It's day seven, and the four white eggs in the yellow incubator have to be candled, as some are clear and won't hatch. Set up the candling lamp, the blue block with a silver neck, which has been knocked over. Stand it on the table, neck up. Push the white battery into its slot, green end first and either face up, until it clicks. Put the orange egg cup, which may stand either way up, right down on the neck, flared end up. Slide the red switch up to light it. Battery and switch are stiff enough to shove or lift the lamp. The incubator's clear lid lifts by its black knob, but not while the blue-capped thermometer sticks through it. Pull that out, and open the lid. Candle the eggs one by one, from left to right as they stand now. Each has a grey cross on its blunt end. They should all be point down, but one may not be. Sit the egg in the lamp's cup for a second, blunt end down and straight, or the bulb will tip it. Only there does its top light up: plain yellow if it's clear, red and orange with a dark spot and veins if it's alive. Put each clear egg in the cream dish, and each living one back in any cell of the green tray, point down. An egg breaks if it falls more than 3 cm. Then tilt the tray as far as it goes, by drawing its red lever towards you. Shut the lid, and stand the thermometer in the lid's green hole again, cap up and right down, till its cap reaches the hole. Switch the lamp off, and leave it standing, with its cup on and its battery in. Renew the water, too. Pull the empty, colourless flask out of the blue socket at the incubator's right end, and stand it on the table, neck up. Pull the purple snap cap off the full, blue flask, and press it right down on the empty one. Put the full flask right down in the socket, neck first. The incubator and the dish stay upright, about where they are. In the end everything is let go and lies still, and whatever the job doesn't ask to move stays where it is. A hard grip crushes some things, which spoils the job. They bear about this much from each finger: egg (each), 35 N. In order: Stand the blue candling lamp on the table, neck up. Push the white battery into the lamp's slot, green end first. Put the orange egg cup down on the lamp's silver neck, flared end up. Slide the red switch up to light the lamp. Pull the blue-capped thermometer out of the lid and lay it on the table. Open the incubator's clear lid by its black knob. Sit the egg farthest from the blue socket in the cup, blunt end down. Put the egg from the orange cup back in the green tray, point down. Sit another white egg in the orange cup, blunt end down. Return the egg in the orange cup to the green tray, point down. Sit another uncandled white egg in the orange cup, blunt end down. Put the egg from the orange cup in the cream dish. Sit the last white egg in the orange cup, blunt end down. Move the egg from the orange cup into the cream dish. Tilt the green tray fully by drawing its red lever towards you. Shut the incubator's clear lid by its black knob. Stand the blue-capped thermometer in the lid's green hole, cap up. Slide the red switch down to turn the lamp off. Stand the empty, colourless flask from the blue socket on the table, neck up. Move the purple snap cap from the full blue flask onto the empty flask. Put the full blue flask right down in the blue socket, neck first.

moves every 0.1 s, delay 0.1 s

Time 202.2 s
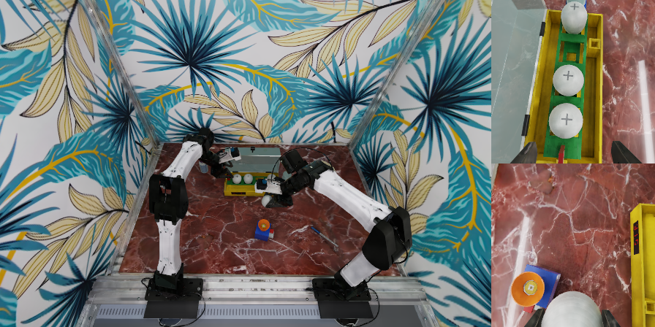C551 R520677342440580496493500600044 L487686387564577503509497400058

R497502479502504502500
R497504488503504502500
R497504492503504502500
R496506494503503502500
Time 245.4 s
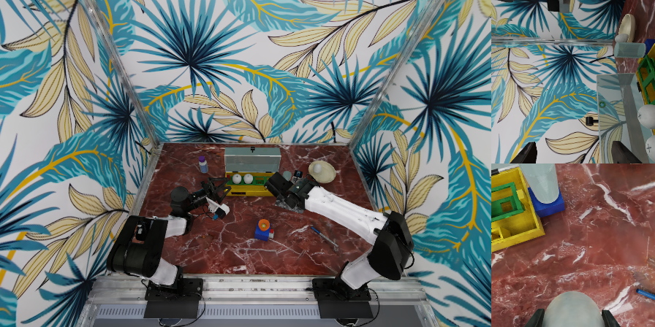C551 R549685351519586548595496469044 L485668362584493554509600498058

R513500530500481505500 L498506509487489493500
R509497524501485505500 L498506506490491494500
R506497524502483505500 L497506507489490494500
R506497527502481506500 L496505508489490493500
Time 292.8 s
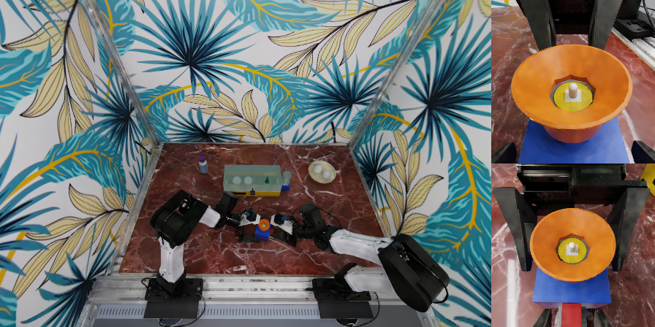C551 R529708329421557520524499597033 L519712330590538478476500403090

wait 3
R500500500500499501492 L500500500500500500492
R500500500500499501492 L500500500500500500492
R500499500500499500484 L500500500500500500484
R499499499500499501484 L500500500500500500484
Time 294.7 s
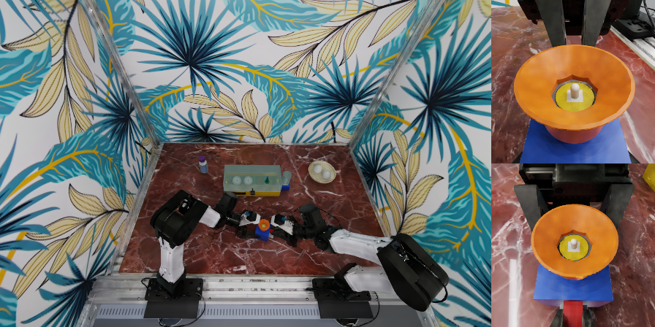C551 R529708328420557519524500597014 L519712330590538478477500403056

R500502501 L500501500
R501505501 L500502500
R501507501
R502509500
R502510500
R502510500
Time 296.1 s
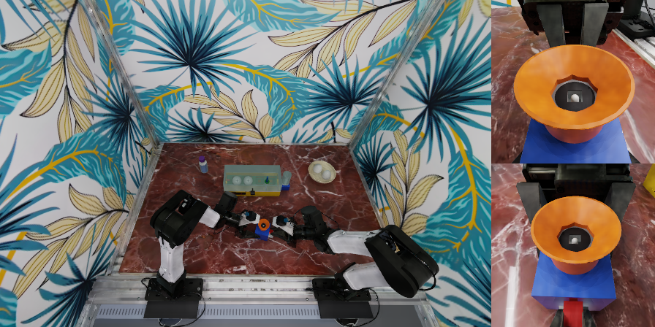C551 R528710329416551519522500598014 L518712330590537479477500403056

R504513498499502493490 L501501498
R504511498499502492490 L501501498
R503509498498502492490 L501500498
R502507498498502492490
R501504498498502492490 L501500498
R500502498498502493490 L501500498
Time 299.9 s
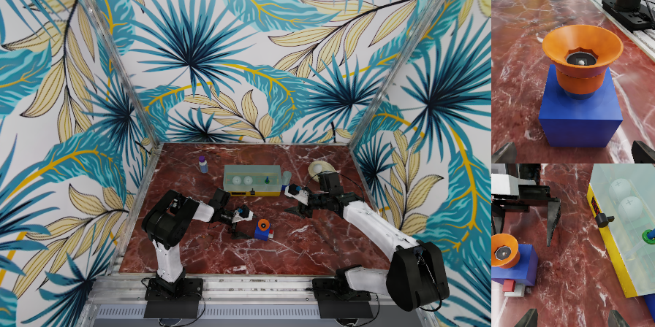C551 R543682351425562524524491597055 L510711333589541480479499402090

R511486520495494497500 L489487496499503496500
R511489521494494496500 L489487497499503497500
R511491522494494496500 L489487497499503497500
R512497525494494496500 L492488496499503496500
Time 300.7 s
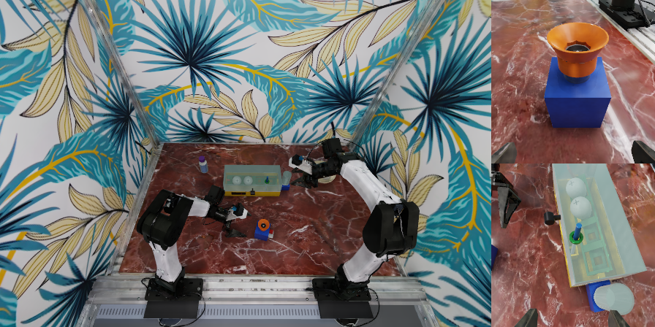C551 R550675376430569519519492598055 L505710334589541479477500403090

R514525522493497494500 L501491496499502496500
R511522512493497496500 L501492496500501497500
R509521508494497496500 L500494498
R507519505494498497500 L500497499
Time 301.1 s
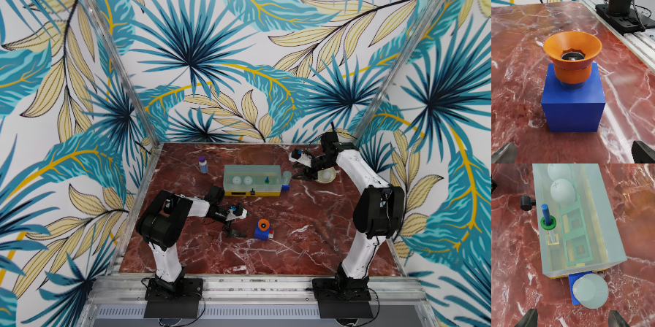C551 R553681384434573516518494598055 L505707333590538478476501403090

R507519506495498498500
R507519506494499498500 L499503498
R506518504495499498500 L499503498
R505516502495499498500 L499503498
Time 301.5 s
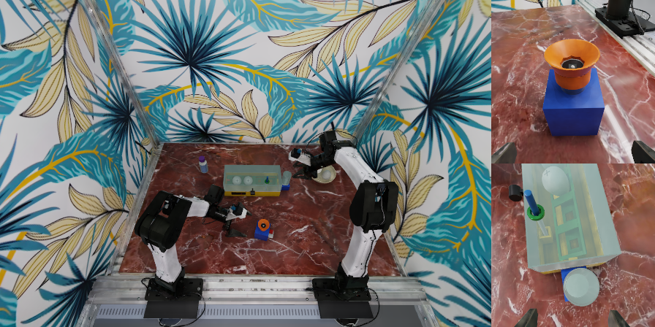C551 R555684388435575515517495598055 L505707333590538478476501403090

R504514500495498499500 L499503499
R504514501495498499500
R505515501495499499500
R505515500495499499500
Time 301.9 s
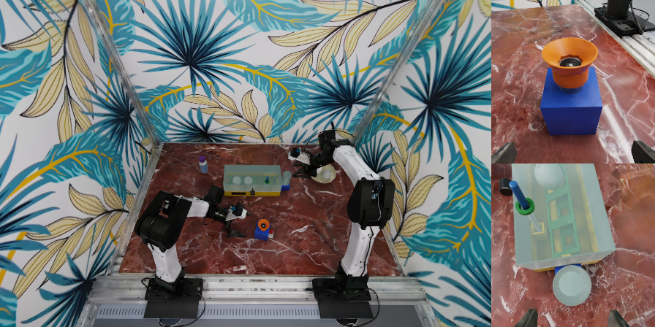C551 R555686391436576514517496598055 L505707333590538478476501403090

R504513497495499499500
R503510496496499500500
R502508495496498500500
R502508494496498500500
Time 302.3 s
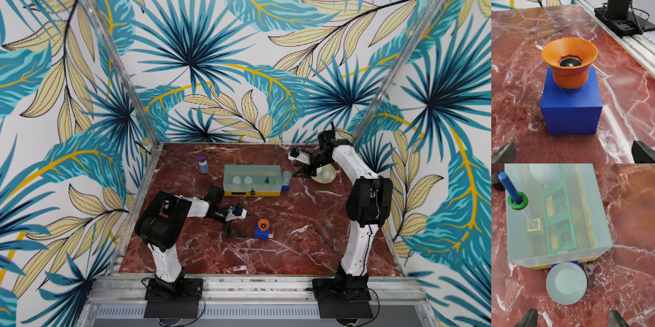C551 R556687391437576514517496598055 L505707333590538478476501403090

R502508494496499500500
R502509494496499500500
R502509495496499500500
R501508495496499501500
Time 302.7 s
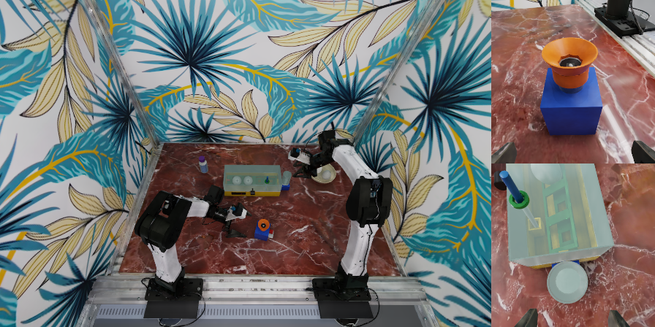C551 R556688391437577513517497599055 L505707333590538478476501403090

R500505496
R499500498
R499498499
R498497500
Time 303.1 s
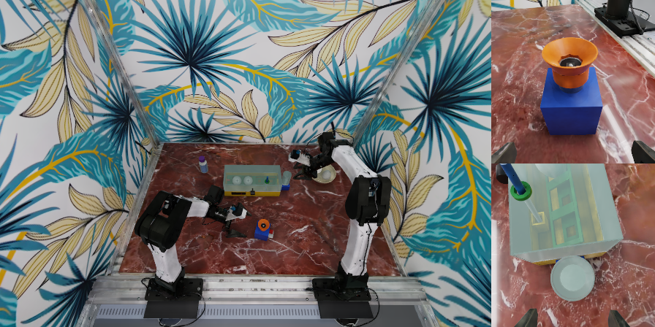C551 R557690390437577510516500599055 L505707333590538478476501403090

R498497500
R498497500
R499498500
R499498500
hold
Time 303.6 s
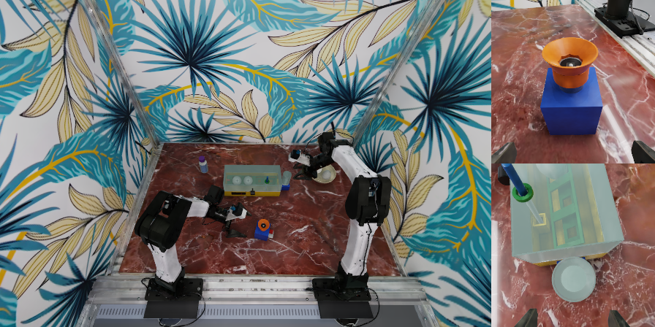C551 R557690390436576510516500599055 L505707333590538478476501403090

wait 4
R494505501
R488511502
R488512501
R487515501
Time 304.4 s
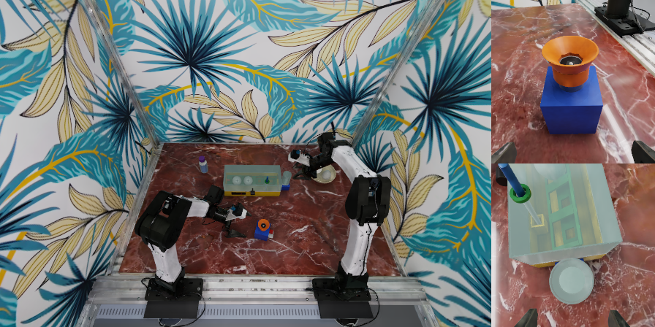C551 R556691390436576511516500599055 L505707333590538478476501403090

R486514502
R486515503
R490513502
R492514502
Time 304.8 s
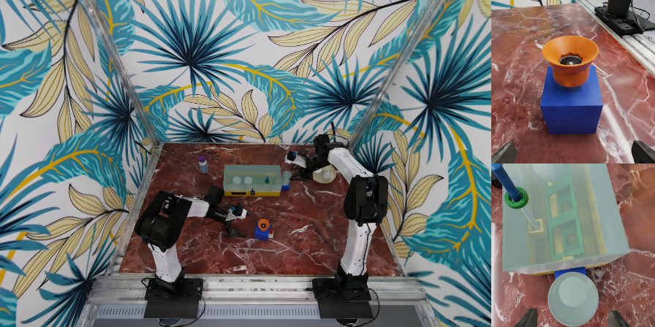C551 R552693391435575511516499599055 L505707333590538478476501403090

R493515502
R492516501
R490517500
R490518500
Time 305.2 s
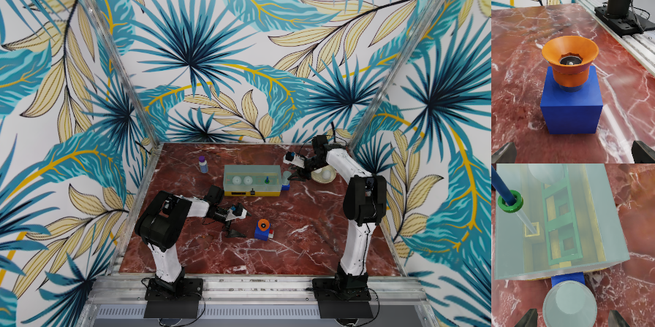C551 R551694391435575512516498599055 L505707333590538478476501403090

R492517500
R495515501
R497513500
R498511500
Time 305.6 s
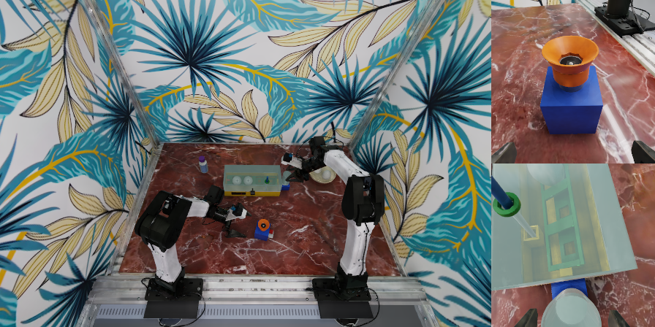C551 R549696391435575512516498599055 L505707333590538478476501403090

R498511499
R498511499
R498510499
R500508499
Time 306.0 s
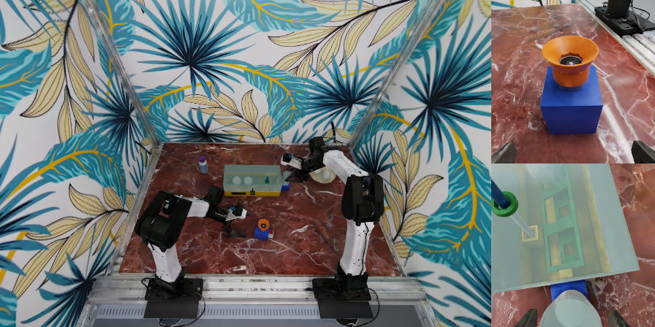C551 R549698391435575511516500599055 L505707333590538478476501403090

R501504500
hold
hold
hold
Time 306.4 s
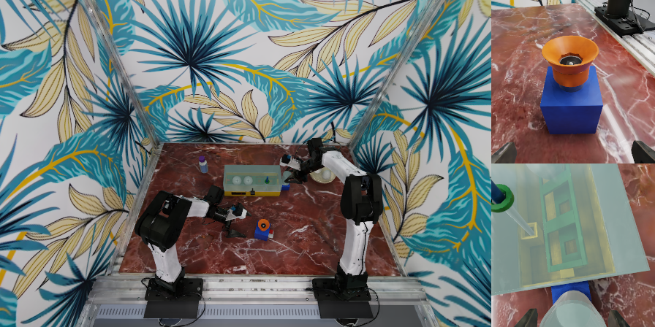C551 R549699391436576511517500599055 L505707333590538478476501403090

hold
R500499500501499500494
R500499500501499500494
R500499500501499500488
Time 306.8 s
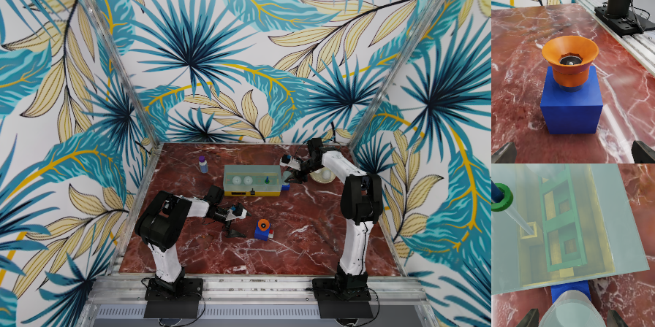C551 R549699391436576511517500599050 L505707333590538478476500403090

R500499500500499500488
R500499500500499500488
R500499500500499500488
R500499500500500500494
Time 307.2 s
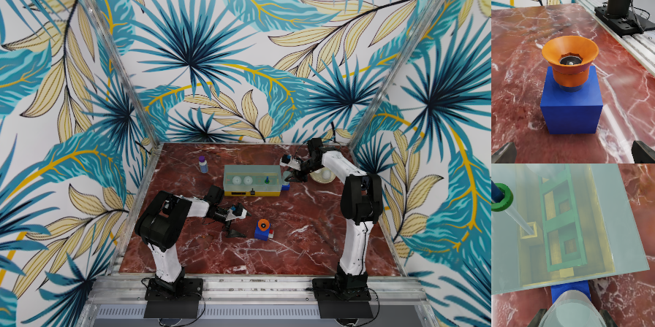C551 R549699391436576511516500599040 L505707333590538478476500403090

R500499500500500500494
R500499500500500500494
R500499500500500500504
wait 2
R500487500 L500499500500500500492
R500474500 L500500500500500500492
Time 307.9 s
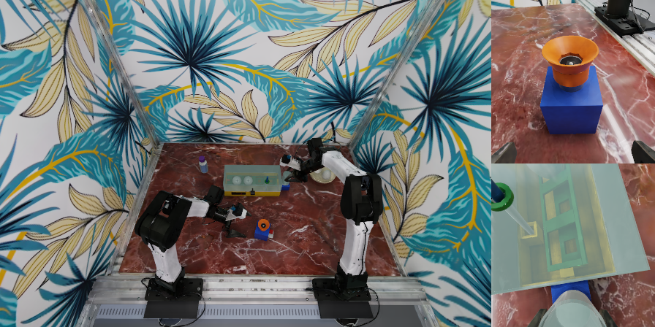C551 R549699391436577510516500599040 L505707333590538478476500403087

R503464501 L500499500500500500484
R506459500 L500499500500500500484
R510457496499502501500 L500500500500500500484
R512456490496504502500 L500499500500500500491
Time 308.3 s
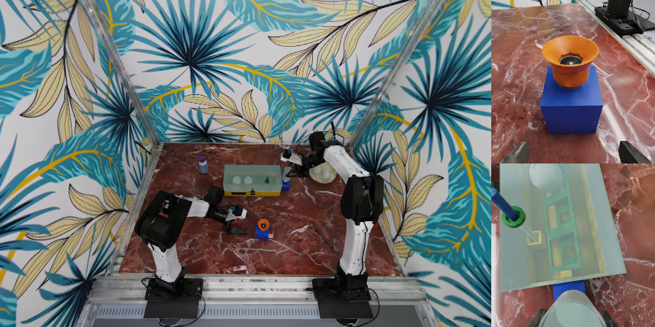C551 R549688392437577510516500599040 L505707333590538478476500403065

R510457480489508505500 L500499500500500500495
R506455472484512507500
R498453466481515510500
R491450463480516511500
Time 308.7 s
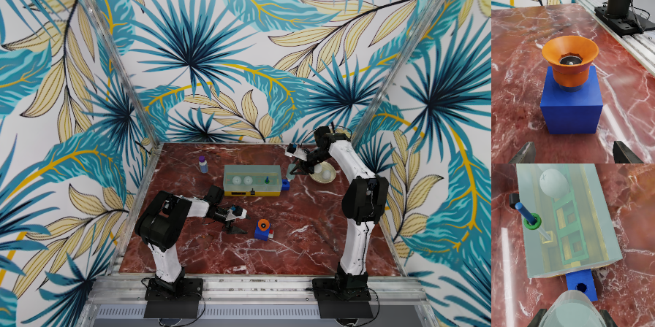C551 R552681387436577505524514596040 L505707333590538478476500403060

R489449465480517512500
R489453466479517512500
R490459467478518511500
R490462468477518510500
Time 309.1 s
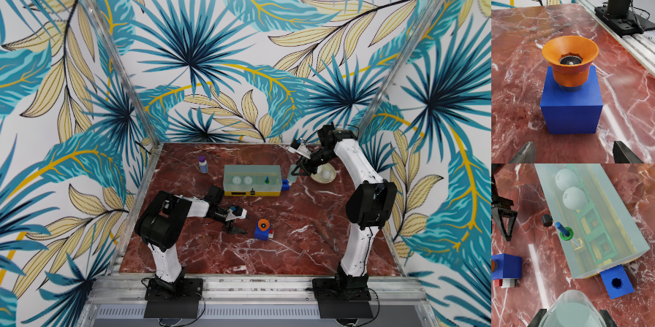C551 R551672378432573501537534586040 L505707333590538478476500403060

R489464468477517510500
R488467467476517509500
R487472467475516509500
R487475467474516508500
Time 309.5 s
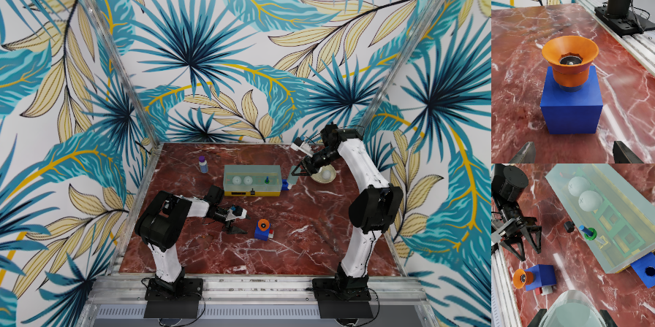C551 R549666371428570497548553570040 L505707333590538478476500403060

R487477469474515508500
R487478470474515508500
R487481471474515508500 L503486500507499497500
R487482472474515507500 L506472500514498494500
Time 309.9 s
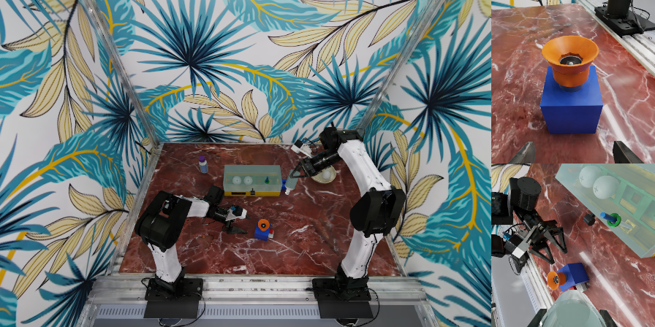C551 R546664364425565490555569547040 L505707333590538478476500403060

R487484473475515506500 L508461500520497491500
R487485474475514506500 L510455504524496490500
R487488475474514506500 L512458505525496490500
R487489477474514506500 L511462505525496490500
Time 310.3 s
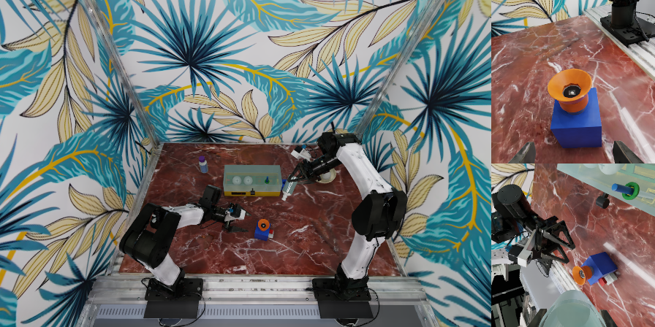C551 R543664358422561485558579521040 L506695332594534489481522404060

R487492478474514506500 L511464506525495490500
R487493478475513505500 L511465506526494490500
R487494480476513505500 L511466507527494489500
R486495483476513505500 L511466507527494489500
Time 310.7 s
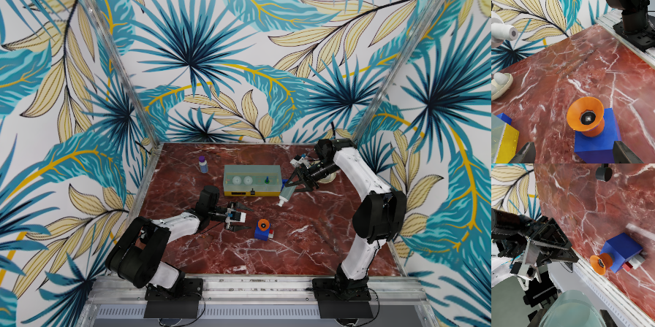C551 R541666352420556478559581492040 L509686332596527499487544411060

R486497484476513505500 L510469508528494488500
R486499485476513505500 L510469507528494488500
R486500486476512505500 L509471506529494488500
R486501486476512504500 L509471506529493487500
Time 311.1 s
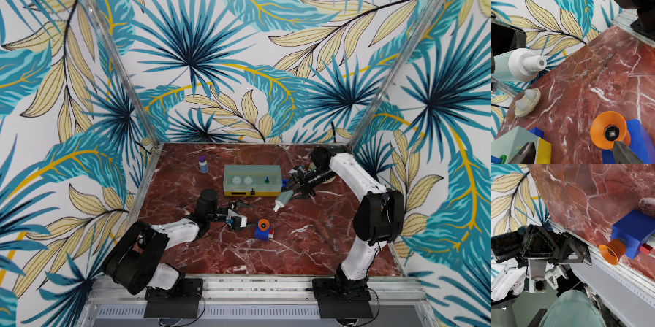C551 R538671347417550474556575464040 L511681333598517508496563423060

R486502488476512504500 L509474505530493487500
R486503488476512504500 L509477505530493487500
R486504489476512504500 L511481506527493489500
R486505490476512504500 L513481506525494489500
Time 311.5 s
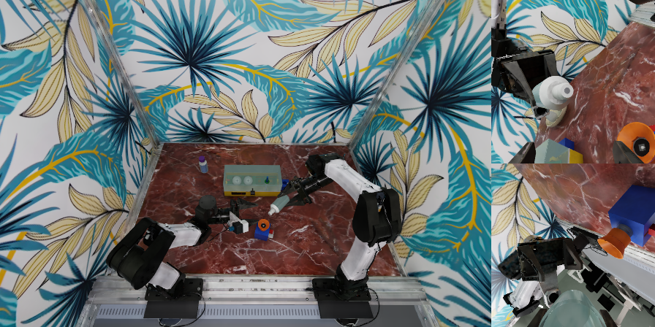C551 R534676343415543470552561441040 L514677334599505514505579439060

R490499493484509504500 L515482506519495492500
R493492497492506505500 L515485506514496494500
R495487499498504505500 L519484507510496495500
R496486498500503505500 L522485509508497495500
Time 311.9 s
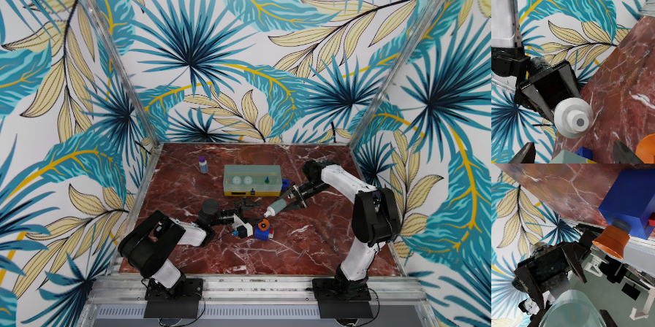C551 R532679341413540470548552430040 L518675334599499516509585448060

R497487497500502505500 L522489509506497496500
R498487496500501505500 L515491508505497497500
R498489497500501504500 L513492507505497497500
R499493497 L512492506504497498500
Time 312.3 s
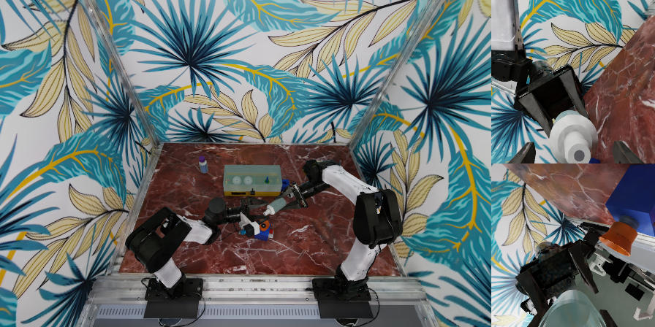C551 R532677341412537472545554429040 L523674335599498517511586449060

R499497498 L513493505504497498500
L513494505504498498500
L512496505503498498500
L513497506503498499500
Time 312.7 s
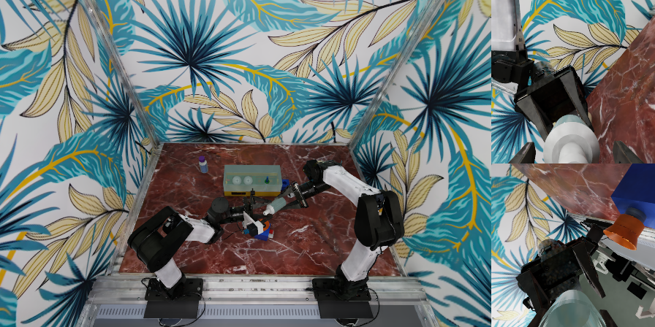C551 R531676341411536472544554429040 L526673336599497517511586450060

L511496505503498499500
L509495504503498499500
L506497504502497499500
L504498503502498499500
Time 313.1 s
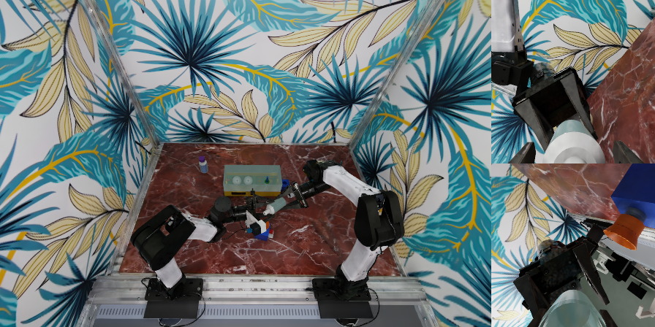C551 R531676341411536472544554429040 L528672336598497517511586451060

L504498503502498499500
L504498503502498499500
L503497502502498499500
L502497502
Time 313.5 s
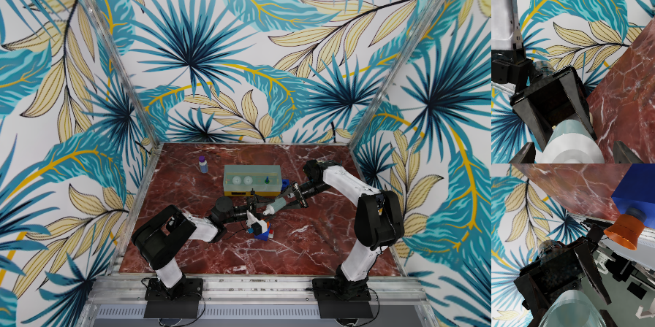C551 R531676341411536472544554429040 L529673337598497518512586451060

L501497501
L500497501
L500497500
L500498499
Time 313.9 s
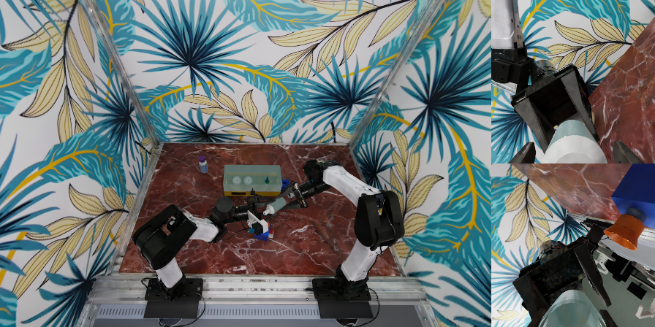C551 R531676341411536472544554429040 L529672337598496519513587452060

hold
hold
hold
hold
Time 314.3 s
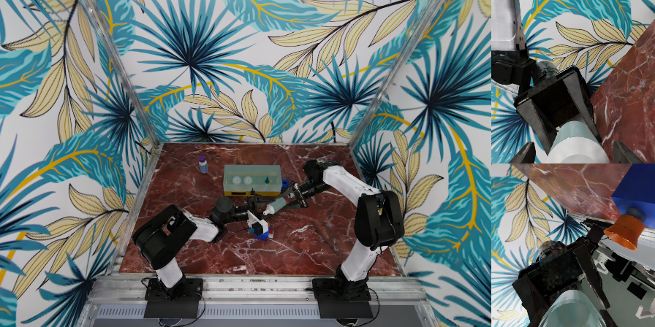C551 R531676341411536472544554429040 L529672337598496519513587453060

hold
L500500500500501500493
L500501500500501500493
L500500500500501500486
L500500500500500500486
L500499500500500500486
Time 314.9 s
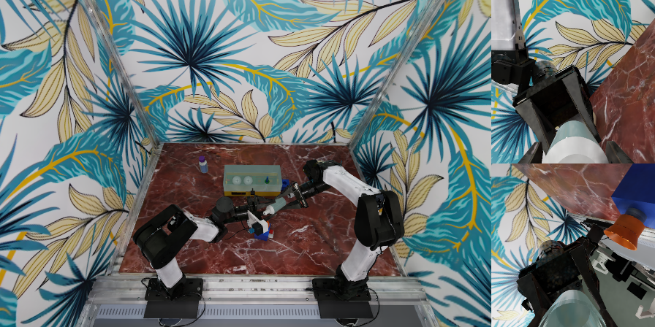C551 R531676341411536472544554429040 L529672337598496519513587453043

L500499500500500500486
L500499500500500500486
L500499500500500500493
L500499500500500500493
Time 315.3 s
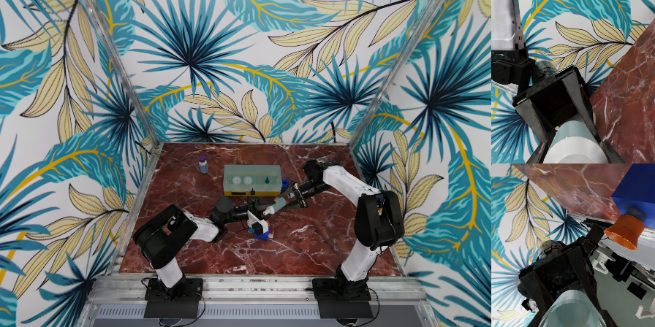C551 R531676341411536472544554429040 L529672337598496519513587452040

L500499500500500500493
hold
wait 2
R500501500500500500516
R500501500500500500516
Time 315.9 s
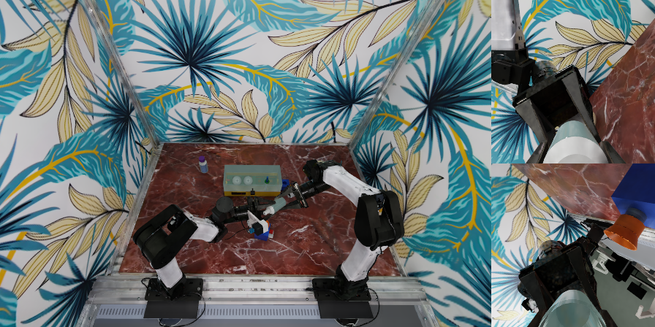C551 R531676341411536472544554429044 L529672337598496519513587452040

R500501500500500500511
L500498500
L499497500
L499497500
R511496503501502499500 L499498500
R521493507502504497500 L500498500
R530489510503505496500 L506503501496500505490
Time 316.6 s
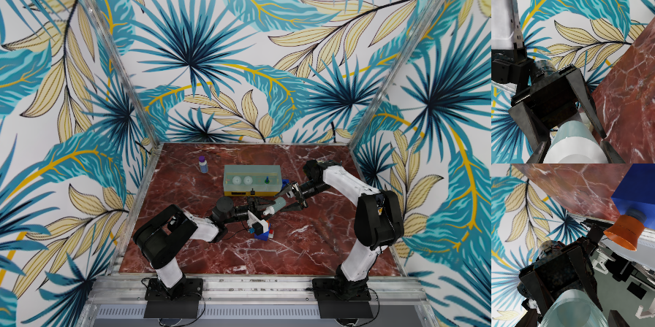C551 R533676341411536472544554428055 L529673337598497519512587452040

R534486512505506496500 L513508502490499511490
R537486511506505494500 L518513502485499516490
R540488509506504493500 L519519502482499520490
R543490510507504491500 L516526503481498521490
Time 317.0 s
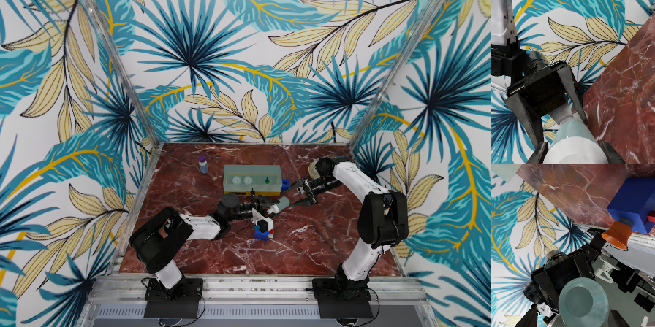C551 R544673347411541482540555427055 L535671338598507518504583445040

R544493512507504490500 L513532503481497522490
R541497510505503489500 L510531501483498520490
R541500512505503489500 L509528499484498519490
R542502513505504489500 L510526500484498519490
